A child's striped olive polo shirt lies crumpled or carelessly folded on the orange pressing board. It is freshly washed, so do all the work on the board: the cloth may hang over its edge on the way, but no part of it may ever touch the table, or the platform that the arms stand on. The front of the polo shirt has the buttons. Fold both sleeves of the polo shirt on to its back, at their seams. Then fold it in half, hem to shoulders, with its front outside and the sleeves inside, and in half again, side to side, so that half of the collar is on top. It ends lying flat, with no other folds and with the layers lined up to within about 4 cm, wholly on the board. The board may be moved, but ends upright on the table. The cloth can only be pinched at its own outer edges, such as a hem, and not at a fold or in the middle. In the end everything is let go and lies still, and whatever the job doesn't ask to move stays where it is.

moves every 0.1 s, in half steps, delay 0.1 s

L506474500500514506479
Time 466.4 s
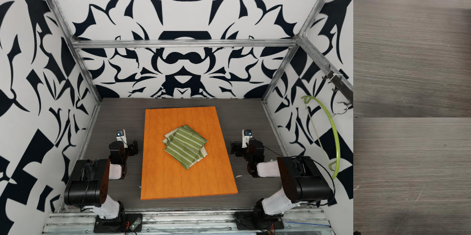C552 R590714378501552585600498501093 L434711376492547588599498511093

L512448501500530515479
L518422503501542519468
L523408508502550521478
L531420502497556524468
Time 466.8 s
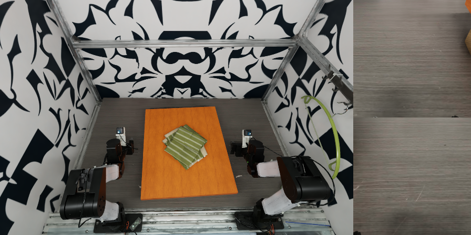C552 R590714378501552585600498501093 L434700377500544590600505497051

L537438494493558525478
L546448490491558525483
L557450489491558525493
L567450492494558523500
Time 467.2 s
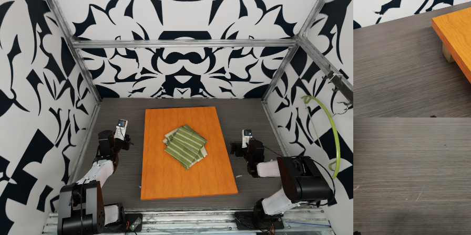C552 R590714378501552585600498501093 L438690378515546588596516475026

L573452491494558523500
L577452490495558524500
L584452488495560524500
L582454488496560522500
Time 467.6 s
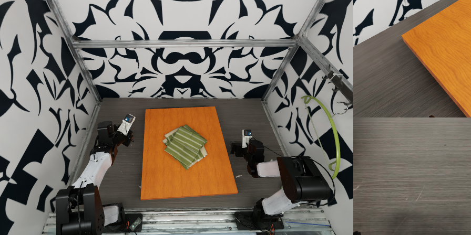C552 R590714378501552585600498501093 L448680379533550580581528449024

L580458487494558521500
L578466487494558523500
L579468485494558523500
L581476483494556523500
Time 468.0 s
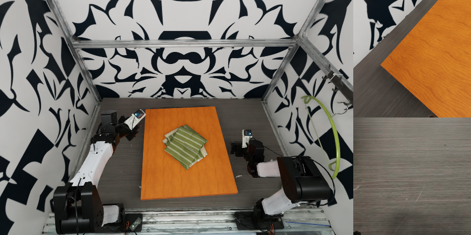C552 R590714378501552585600498501093 L459672380546555570561538430024

L583484484492556521500
L588500483492556521500
L588510483492556521500
L588514481494556523500
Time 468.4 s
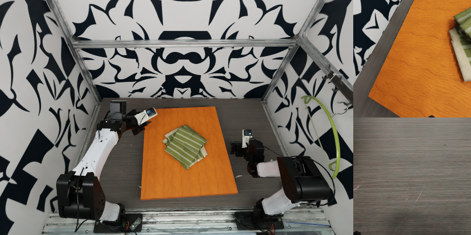C552 R590714378501552585600498501093 L472670380556562555535542417024

L588512483494556521500
L585508484496554522500
L583510484496554522500
L582512481494554521500
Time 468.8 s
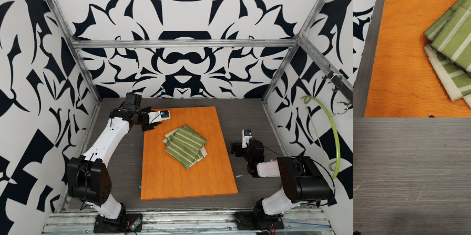C552 R590714378501552585600498501093 L486671380561569539506545411024

L580514483494554523500
L578516482494552523500
L574518479493552525500
L569522478493548525500
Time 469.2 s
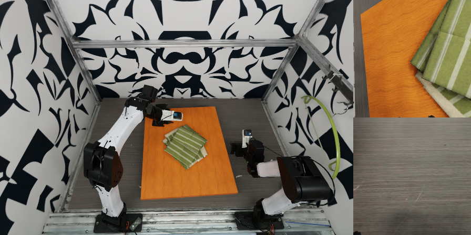C552 R590714378501552585600498501093 L500671382561575524478545414024

L556524476491544525500
L540526474490536522500
L526530474489526518500
L516534473488518513500
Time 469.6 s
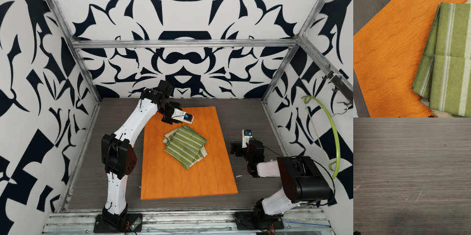C552 R590714378501552585600498501093 L510673382558581513457543420024

L513534477489514511500
L513528483492510508500
L514524487492510506500
L514522487493508504500
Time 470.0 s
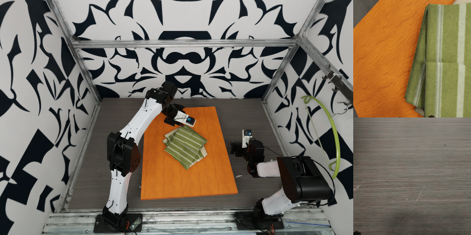C552 R590714378501552585600498501093 L512677380555583508452540422024

L513522489495508505500
L514524487493508504500
L511518489493506504500
L509516490493504504500
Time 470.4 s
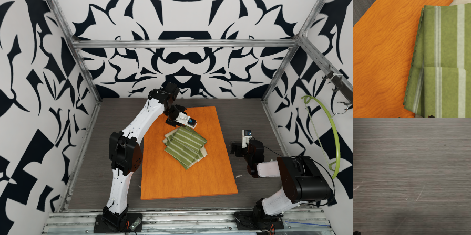C552 R590714378501552585600498501093 L514679380554584507449539423024

L505512489493504502500
L503508488493504502500
L501508488493502502500
L501508488493502502500
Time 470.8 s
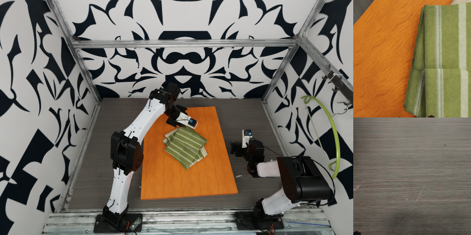C552 R590714378501552585600498501093 L514679380554584506448539424024

L503510488493502502500
L503508490
L502504494
hold
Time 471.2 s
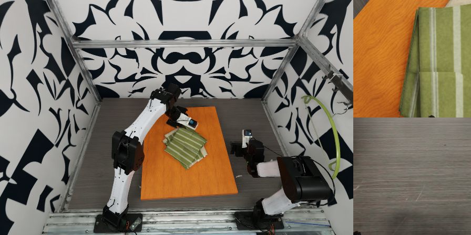C552 R590714378501552585600498501093 L514681379552585503447536423024

hold
L502496501
L502496501
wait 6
L506512500
L508524500
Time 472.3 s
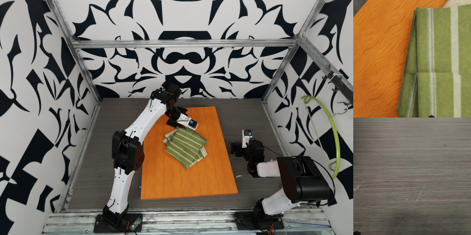C552 R590714378501552585600498501093 L514681379552585503447536423024

L509532498
L507528498
L506516500
L506508502505500495500
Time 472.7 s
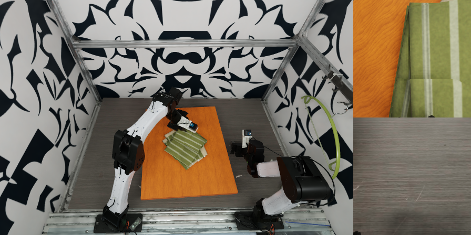C552 R590714378501552585600498501093 L515687378552586501446534423024

L504504501505498495500
L504502499505498495500
L502494499505498495500
L499496496502498499493
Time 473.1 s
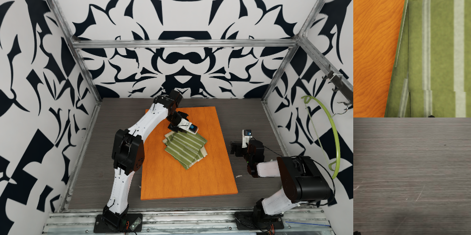C552 R590714378501552585600498501093 L516690379553585502447536423024

L499498496502498499493
L497498495502498501493
L497496495
L496496493
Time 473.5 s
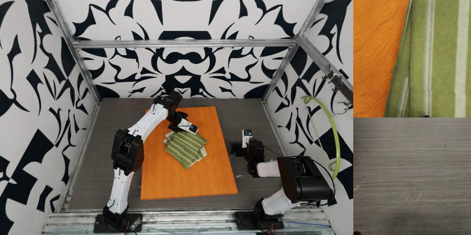C552 R590714378501552585600498501093 L516690379554584503447537424014

L496496493
L495496495
L495496495
L495494496
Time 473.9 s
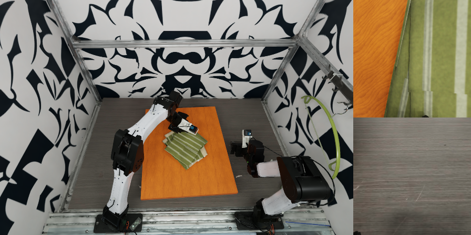C552 R590714378501552585600498501093 L516690379554584503447537424014

L496496499
L496496501
L498496501
L498496501
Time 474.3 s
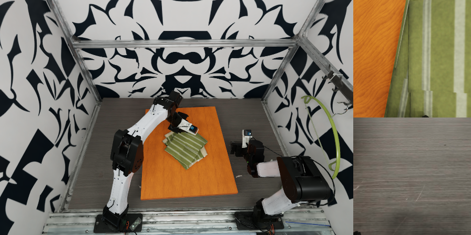C552 R590714378501552585600498501093 L516690378553585503447536423014

L498498499500500500485
L498498499500500500485
L498498499500500500489
L498498499500500500489
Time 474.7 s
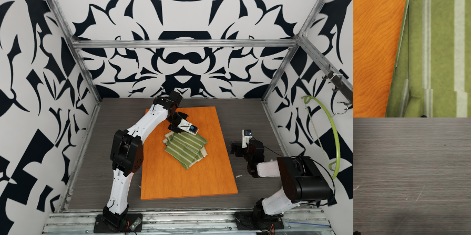C552 R590714378501552585600498501093 L516690378553585504447537423012

L498498499498500499489
hold
hold
hold
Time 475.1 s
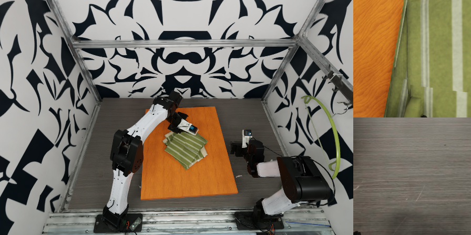C552 R590714378501552585600498501093 L515690378553585503447536423012

hold
L501498502
L503498503
L503498503
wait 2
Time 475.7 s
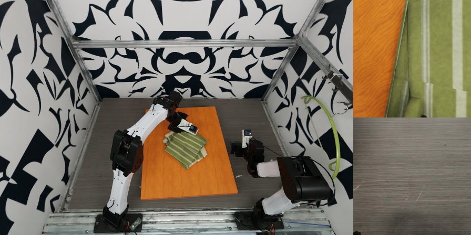C552 R590714378501552585600498501093 L515689378553585504447536423012

L502504499
L502504499
L502504499
L502504501
R503464497507496491465 L493466494502500499490
R504428495513490485465 L487428488
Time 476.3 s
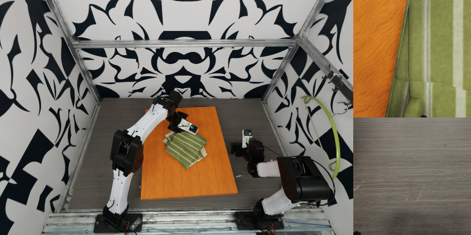C552 R590714378501552585600498501077 L515689378553585503447536423012

R505396491519486478460 L480394482505500495490
R503388488520482474465 L476376475510500494490
R499398483516482471475 L465382461510498493490
R493402481512480470492 L460388456513498491490
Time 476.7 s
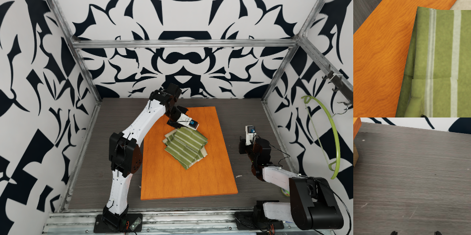C552 R590695376500540592599486506025 L514673376556583508449542425012

R488394482515480469500 L459394453515496490490
R486388482517478467500 L461402452518496488490
R485388479517478467500 L461414452518494488490
R484390477515480467500 L464416457518492488490
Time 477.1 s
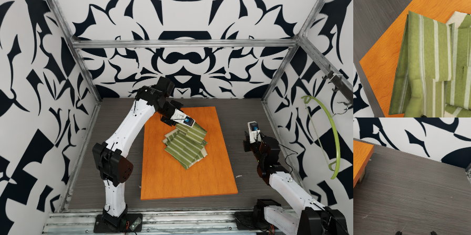C552 R589677373496529596595471512024 L508655368560578517452552429011

R478388473517480467500 L468414466521490485490
R475388470517480467500 L471410471525488484490
R471392463517478467500 L473412476527484485490
R464394459517478467500 L476410481531482484490
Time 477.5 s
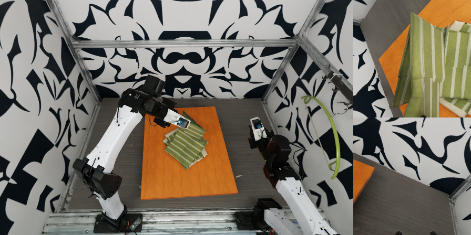C552 R587658369492518598588456515024 L504641360565571527459563434011

R457394455517478467500 L477410487533478484490
R455394452519478468500 L478410490535476485490
R459394453519480468500 L481408493537474485490
R461394452519480468500 L483406493537474485490
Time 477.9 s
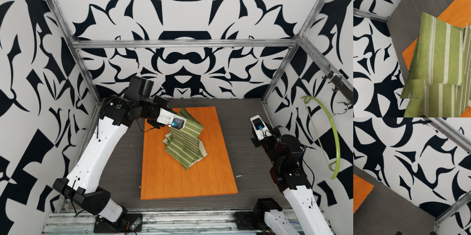C552 R581641361484508598579441517024 L500627355568560542470575442011

R458394449519480468500 L480402497539474486490
R457398446519480468500 L478400498541472487490
R452404443519480468500 L475394499545470488490
R451408439521482469500 L474386497549468489490
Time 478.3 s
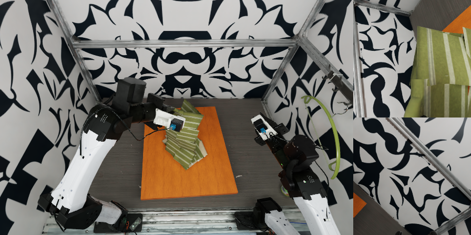C552 R573623353473498596567428518024 L498615350567549556477585453011

R451408437522484467500 L469376498553466488490
R456410436524490467500 L465370499557466489490
R461410437524494467500 L461368499557464489490
R466414443523496469500 L459366499559462489490
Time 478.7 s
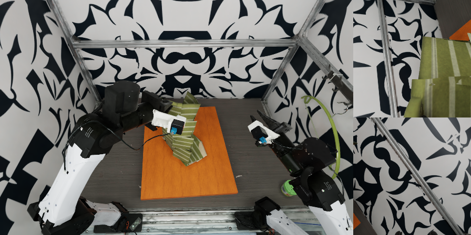C552 R562608341458490590554417516024 L496601346562534571483594470011

R470420450522500467500 L459364497558464491490
R470426452522502467500 L455362496558464491490
R464432449524502467500 L454356495557464495490
R466434449524506467500 L454358493554466499490
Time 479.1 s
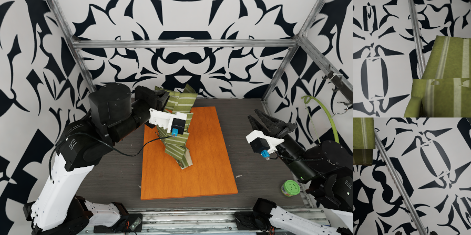C552 R552594329445485582541409511024 L493585342556515582485599492011

R470434450526508468500 L458360495551468502490
R472430451528512468500 L462372496546468505490
R494448476520516479500 L472414505532472505490
R516466500511520491500 L478458511517478505490
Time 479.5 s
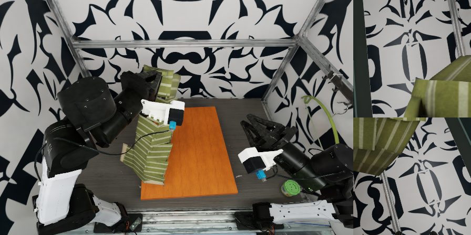C552 R541586317435484574525403502024 L490564338549494587485598515011

R532480519505522497500 L485490517507482504490
R530480512503514505500 L490496514504486501490
R523478506502510507500 L492492512504488499490
R519480505502506507500 L493488510505490497490
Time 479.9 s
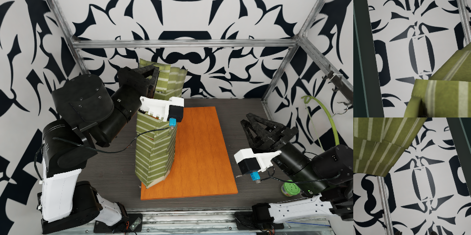C552 R543586320441485580521402497024 L489565339546495589480597515011

R515482504500504506500 L492486506505492495490
R510488501 L496486505504494493490
R504492499 L499488502504498495490
L499488498
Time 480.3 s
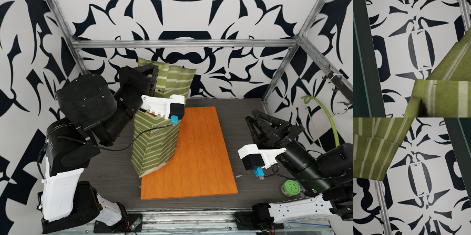C552 R546583320444483581524403497024 L488564340542494590480597516011

L499492498
L499496498
hold
hold
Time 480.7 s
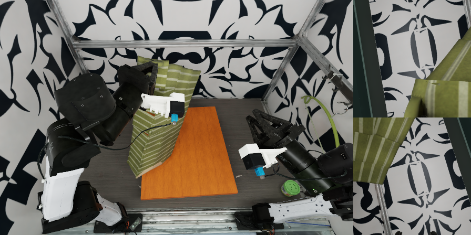C552 R546583320444483581524403497024 L488563340542492590481597517011

hold
hold
R498504499
R498504499
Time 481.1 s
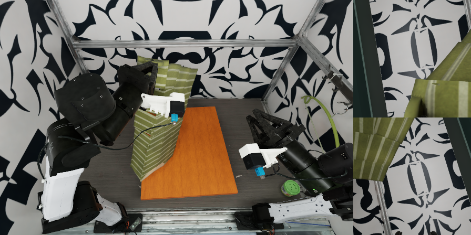C552 R546583320444483581525403497024 L488563340542492590481597517011

R498502499
R498502499
R496502499
R496502499 L504504501
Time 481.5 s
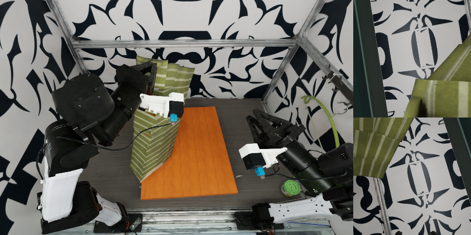C552 R546583320444483581525403497024 L487563340542492590482597517011

R498502499 L504504501
L504502501
hold
hold
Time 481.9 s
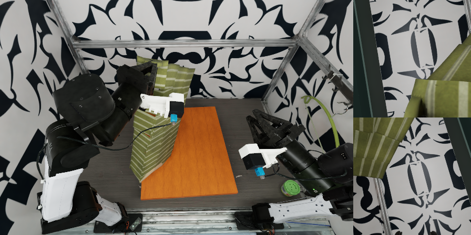C552 R546583320444483581524403497024 L487563340542492590481597517011

hold
hold
hold
hold
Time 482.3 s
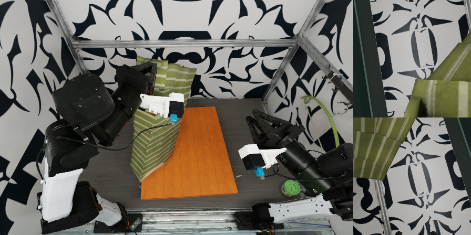C552 R545583320443483581524403497024 L487562340542492590482597517011

L504504501
L503506503
L503506503
L501504502
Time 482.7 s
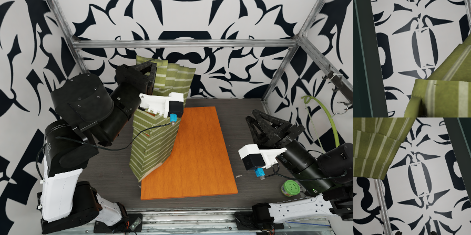C552 R545583320443483581524403497024 L487562340542492590482597517011

L504504501
L504504501
hold
hold
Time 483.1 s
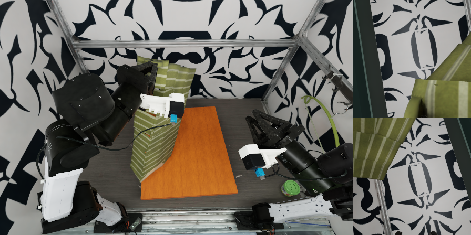C552 R545583320443483581524403497024 L488563340542492590482597517011

hold
hold
hold
hold
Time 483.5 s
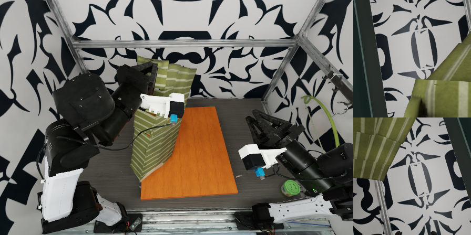C552 R545583320443483581524403497024 L488563340542492590481597517011

hold
hold
hold
hold
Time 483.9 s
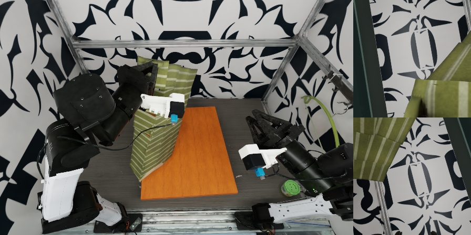C552 R545583320443483581524403497024 L488563340543492590481597517011

hold
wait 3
R492508527498486506500
R485516554497474510500
R479520552497468510500
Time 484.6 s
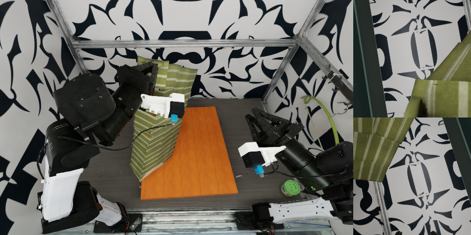C552 R548583327448481584526404495024 L488563340543492590481597517011

R451528534495444511500
R430536526495428511500
R441528527495438511500
R436520528496434515500
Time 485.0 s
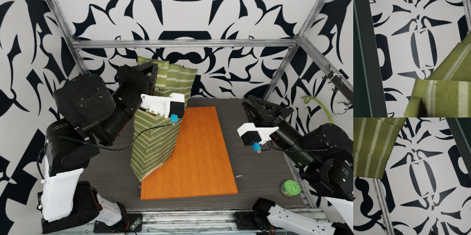C552 R547588339439482577530405502024 L488563340543492590481597517011

R434512529499432518500
R457506527501446517500
R457504534503448518500
R459502534505446520500
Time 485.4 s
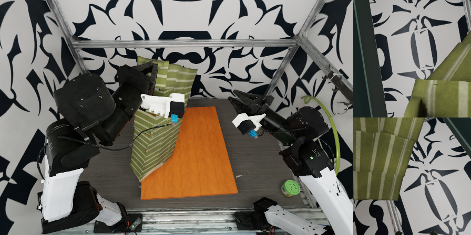C552 R539593349422481560534407515024 L488563340543492590481597517011

R467498528505456518500
R471500536505458518500
R471498538505456518500
R478498535506462516500
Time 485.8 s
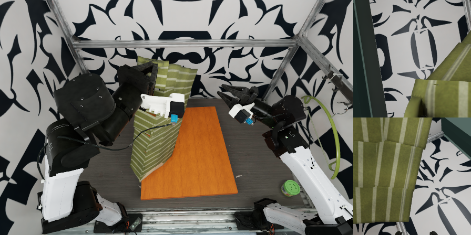C552 R533595356414475544538410523024 L488563340543492590481597517011

R476504543504464516500
R474494534506466516500
R477484529508470517500
R478480521506478514500
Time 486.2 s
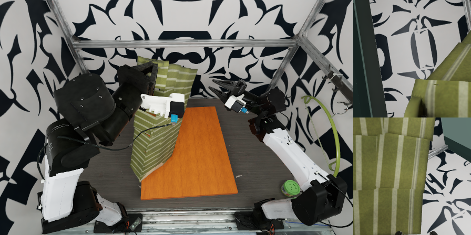C552 R527599368408470527538414534024 L488563340543492590481597517011

R478474511507486510500
R478472504506490508500
R479478507505494505500
R479492509501496504500
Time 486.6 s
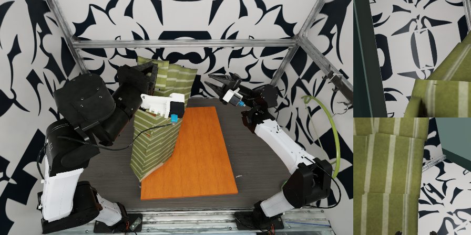C552 R525596370408465519539414533024 L488563340543492590481597517011

R480500513
R481502516495498503500
R481500516
R483498518
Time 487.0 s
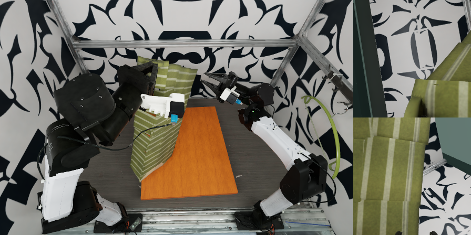C552 R522596371408465517539414533024 L488563340543492590481597517011

R486500515
R490500514
R494502513
R494502513
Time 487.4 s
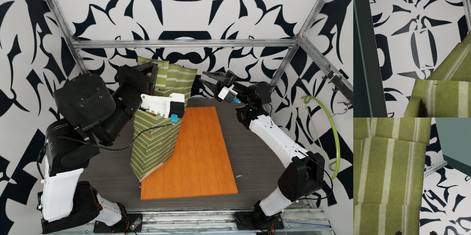C552 R521595371408464516539414533024 L488563340543492590481597517011

R494504513495502503500
R494504513495502503500
R497504512495502503500
R500500508
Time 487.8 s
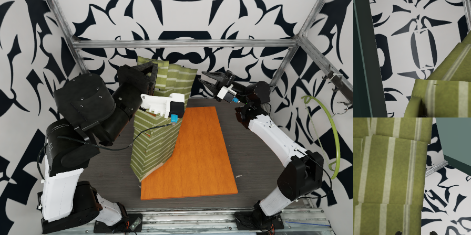C552 R520596372408465516539415534024 L488563340543492590481597517011

R501496504
hold
hold
hold
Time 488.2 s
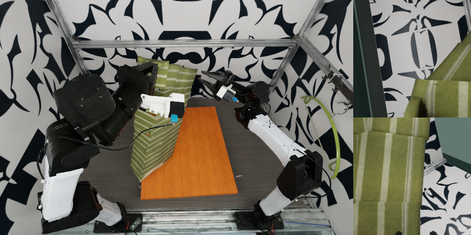C552 R520596373408464517540415535024 L488563340543492590481597517011

hold
hold
R489494503
R477486508
R471488515
